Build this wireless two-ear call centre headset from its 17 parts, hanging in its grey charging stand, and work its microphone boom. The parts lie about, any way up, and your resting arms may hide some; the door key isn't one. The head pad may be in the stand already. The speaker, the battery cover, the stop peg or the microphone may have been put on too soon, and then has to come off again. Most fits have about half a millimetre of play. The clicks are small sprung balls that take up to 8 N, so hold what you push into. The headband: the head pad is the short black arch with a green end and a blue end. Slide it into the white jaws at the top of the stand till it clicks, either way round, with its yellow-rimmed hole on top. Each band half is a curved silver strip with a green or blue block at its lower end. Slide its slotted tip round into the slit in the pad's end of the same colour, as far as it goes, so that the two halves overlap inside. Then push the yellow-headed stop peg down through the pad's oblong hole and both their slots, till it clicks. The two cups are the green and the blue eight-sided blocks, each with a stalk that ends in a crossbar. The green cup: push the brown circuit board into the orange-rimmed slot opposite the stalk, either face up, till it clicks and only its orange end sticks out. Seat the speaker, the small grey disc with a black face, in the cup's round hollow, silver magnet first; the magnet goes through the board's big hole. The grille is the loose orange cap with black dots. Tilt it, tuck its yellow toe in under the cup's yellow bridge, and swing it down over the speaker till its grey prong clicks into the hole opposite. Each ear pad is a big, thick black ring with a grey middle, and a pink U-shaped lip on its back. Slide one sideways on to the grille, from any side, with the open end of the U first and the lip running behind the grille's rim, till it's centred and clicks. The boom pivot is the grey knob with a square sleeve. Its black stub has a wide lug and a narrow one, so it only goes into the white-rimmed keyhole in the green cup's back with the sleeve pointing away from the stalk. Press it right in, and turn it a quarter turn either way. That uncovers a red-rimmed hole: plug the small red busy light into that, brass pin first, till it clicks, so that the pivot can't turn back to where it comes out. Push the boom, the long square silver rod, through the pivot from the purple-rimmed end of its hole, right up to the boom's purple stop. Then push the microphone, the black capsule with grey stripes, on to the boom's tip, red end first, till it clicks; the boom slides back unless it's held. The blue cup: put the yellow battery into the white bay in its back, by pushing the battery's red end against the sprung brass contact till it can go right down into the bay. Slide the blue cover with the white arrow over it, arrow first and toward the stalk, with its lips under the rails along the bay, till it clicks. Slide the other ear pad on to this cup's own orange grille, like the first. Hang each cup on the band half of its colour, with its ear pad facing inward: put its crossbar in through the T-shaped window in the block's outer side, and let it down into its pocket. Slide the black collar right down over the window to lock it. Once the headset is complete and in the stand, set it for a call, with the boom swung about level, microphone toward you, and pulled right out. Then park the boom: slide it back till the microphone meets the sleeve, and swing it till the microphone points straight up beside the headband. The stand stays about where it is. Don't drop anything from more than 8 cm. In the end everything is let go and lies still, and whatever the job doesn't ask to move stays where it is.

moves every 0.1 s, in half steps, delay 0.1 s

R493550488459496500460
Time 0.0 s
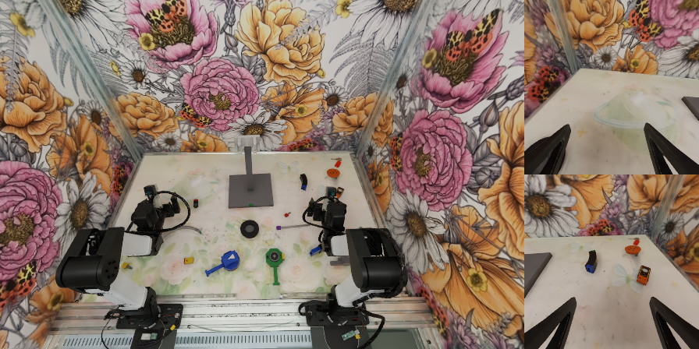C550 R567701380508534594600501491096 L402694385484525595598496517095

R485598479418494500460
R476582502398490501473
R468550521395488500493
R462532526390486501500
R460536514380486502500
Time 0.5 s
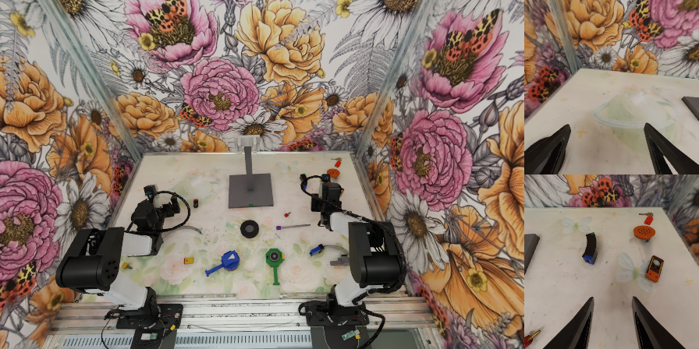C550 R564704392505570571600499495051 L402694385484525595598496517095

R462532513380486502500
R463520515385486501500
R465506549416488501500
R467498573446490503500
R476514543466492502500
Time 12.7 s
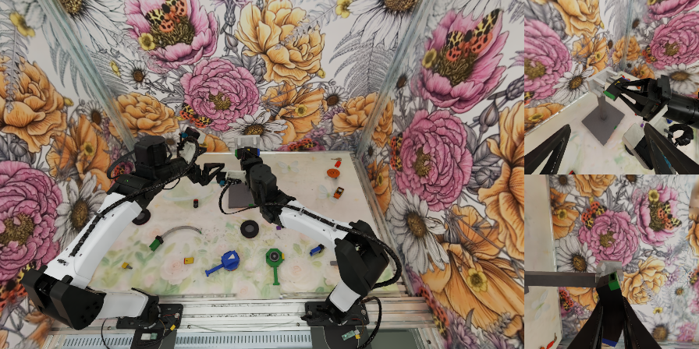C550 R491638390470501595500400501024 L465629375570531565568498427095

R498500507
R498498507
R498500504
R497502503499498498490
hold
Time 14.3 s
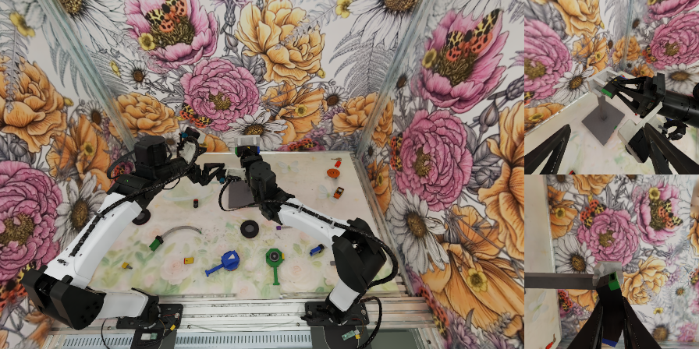C550 R491638392471501596500400501024 L465629376570531565569498427095

R497498500
R497500503
R498502504
R498508504
R499514506
R499514506
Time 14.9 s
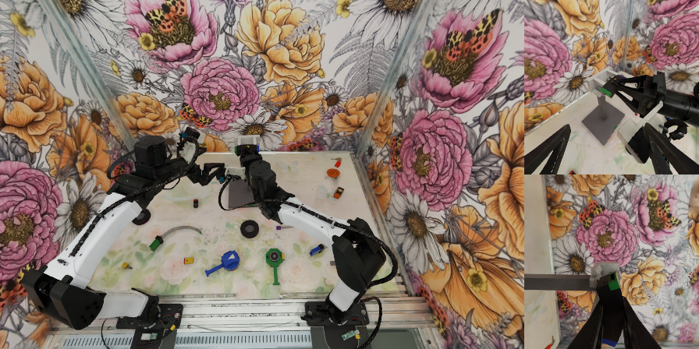C550 R490636392470500595501400500024 L465629376570531565569498427095

R501514504
R501514504
R501514504
R501514504
R501514504
R501514504
R501514504
R501514504
R502502493500502500490
R505490483501502502490
R504492479
R501494473
R503494475
R505496478
R504492479
R504490479
R504492479501500502490
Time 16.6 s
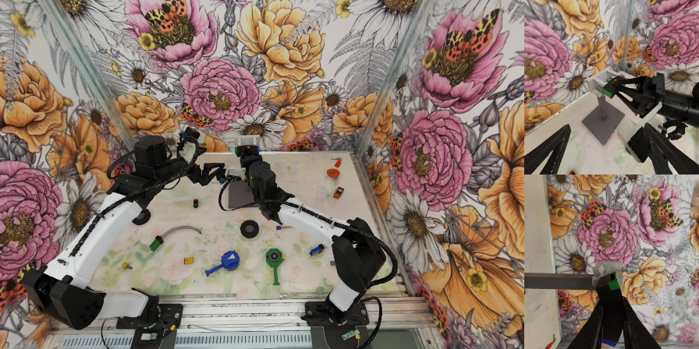C550 R491637392471501596500400501024 L465629376570531565569498427095

R502492480
R502492480
R502492480
R502494480
R502492483501498502490
R503488487
R503488495
R500494497
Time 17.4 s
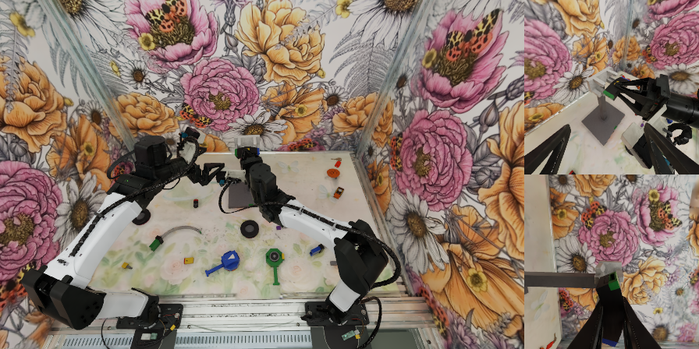C550 R491637390470501595500400501024 L465629376570531565569498427095

R500496497
R500496497
R500496497
R500496497
R500496497
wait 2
R500504500
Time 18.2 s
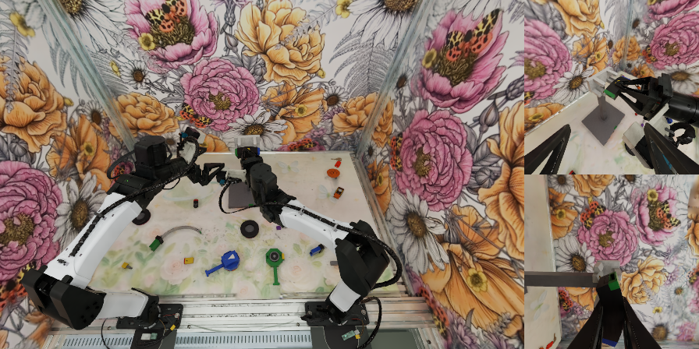C550 R491637390470501595501400501024 L465629376570531565569498427095

R502506499499500498490
R500508497
R500506497499500498490
R500504500
R500500503
R501500504
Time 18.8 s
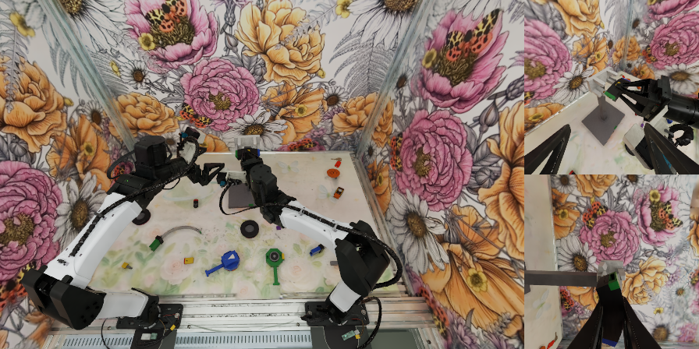C550 R491638390470501595500400501024 L465629376570531565569498427095

R501500507
R501500507
R501500507
R501500507
R501500507
R499500506
R498500504
R497500503
R497500503
R497500503
R497498503
R497500503
hold
R497506503
R500506503
R498504501
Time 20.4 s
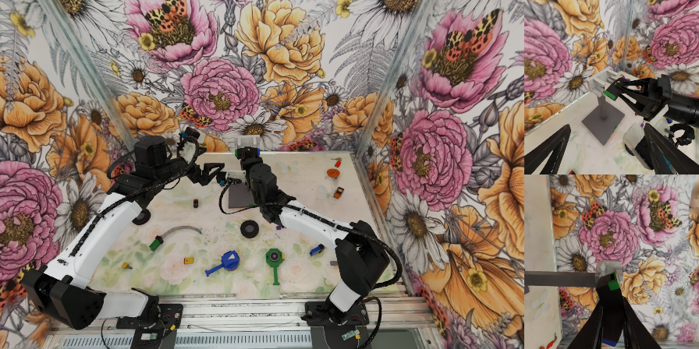C550 R491638390470501595500400501024 L465629376570531565569498427095

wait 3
R500500503
R498500504
R498498504498498501490
R499496506
R502500506
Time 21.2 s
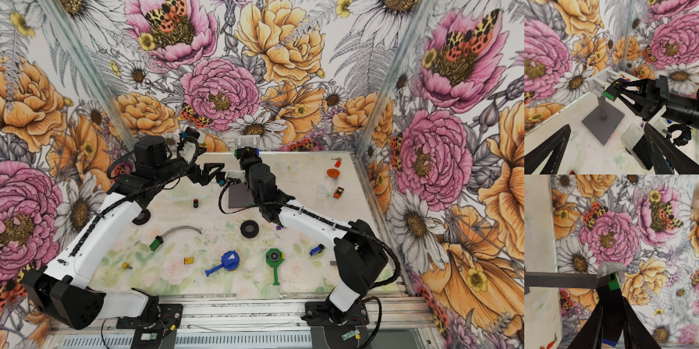C550 R490638390469502595500400502024 L465629376570531565569498427095

R504504505
R504508505
R502506506
R504502505
R504496505
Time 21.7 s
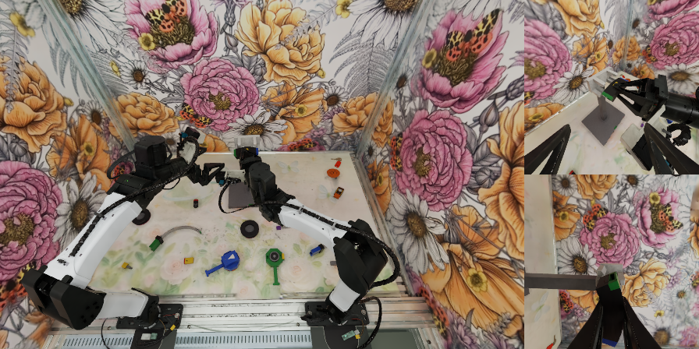C550 R490638391468502595499400502024 L465629376570531565569498427095

R507492505
R507492505501502504490
R507498505
R507504505
R505508506
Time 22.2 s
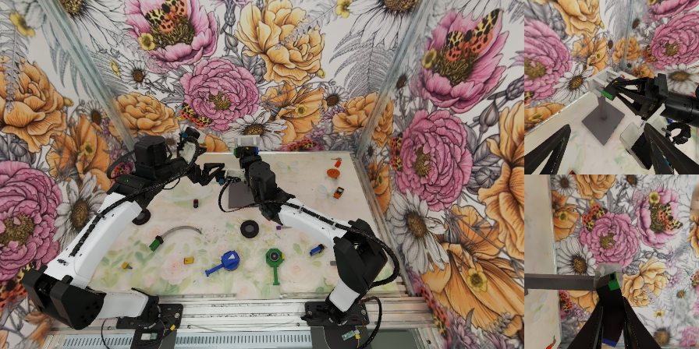C550 R490637391469502595500400502024 L465629376570531565569498427095

R505510506500502500490
R504508505
R503504503
R503498503
R504492505
R502492506
R503494507
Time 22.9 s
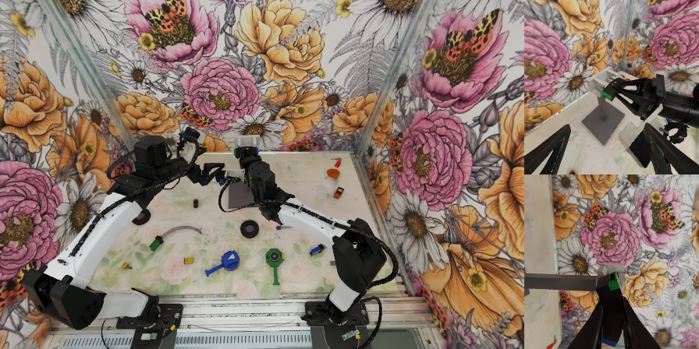C550 R490638392469503595499400503024 L465629376570531565569498427095

R505496509
R505498509
R505498509
R506496511
R506496511
R506496511
R505498509
R505496509
R506496511
R506496511
R507488502504502505490
R507480497505504506490
R507480497505504506490
R507482497505502506490
R506484495505502506490
R506486495505502506490
R508486494505502506490
R508486494505502506490
R506492495505502506490
R507498497504502505490
R506498495
R505498496
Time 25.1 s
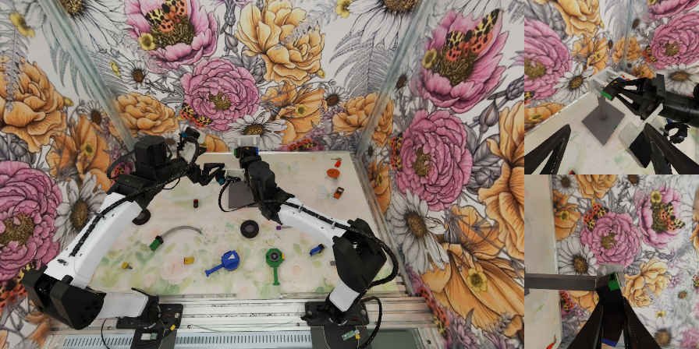C550 R490637392469502595500400502024 L465629376570531565569498427095

R505500496
R506498498
R506498498
R507498499
R507500499
R507504499
R506508501
R506514501499500498490
R503512500
R503510500
R502506499
